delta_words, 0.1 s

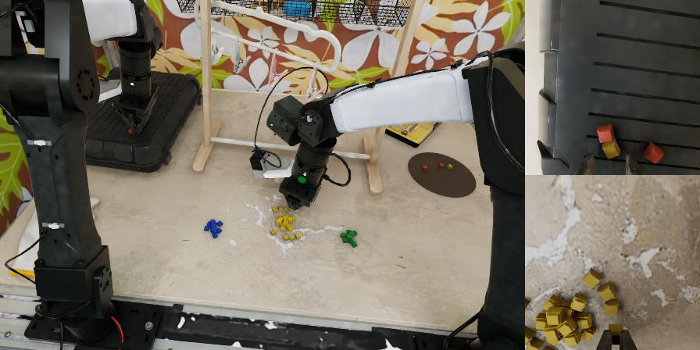R 83 511 424, -12 99 6, 43 0 90, 7. L -274 434 585, -22 98 2, 2 -1 100, 24. Camera 539, 2 71 71, 100 -3 0

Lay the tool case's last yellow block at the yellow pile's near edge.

R down 3 near 1 tipaway 0 close 5 L up 2 tipaway 0 open 1
